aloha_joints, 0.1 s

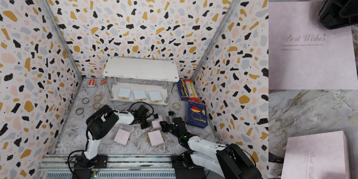R joints 24 64 6 21 -8 28, 246 -167 50, 67 45 -58, 19 -87 -45, 2. L joints -50 115 61 -1 19 25, 252 -88 20, 10 -64 -76, -99 -15 0, 24. Camera -117 52 870, 64 -2 -77, -1 -100 2
[-0.879, 2.009, 1.068, -0.010, 0.337, 0.436, 0.26, 0.418, 1.111, 0.113, 0.363, -0.141, 0.491, 0.03]

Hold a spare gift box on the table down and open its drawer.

[-0.878, 2.005, 1.063, 0.003, 0.318, 0.418, 0.00, 0.415, 1.124, 0.094, 0.290, -0.130, 0.492, 0.03]
